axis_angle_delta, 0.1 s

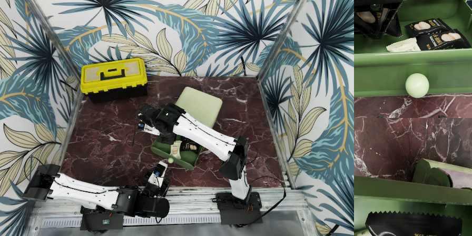R 250 10 213, 29 -2 -96, 93 -20 29, 41. L 104 27 183, 83 -42 -35, -47 -88 -5, 44. Camera -111 -10 962, 50 -2 -86, -3 -100 1

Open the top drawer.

right position: 1.6 -0.7 -0.5; rotation: -0.70 -0.71 -0.13 3.6; gripper: 3.9
left position: -0.2 -0.3 0.5; rotation: -0.80 0.45 0.39 2.5; gripper: 4.4
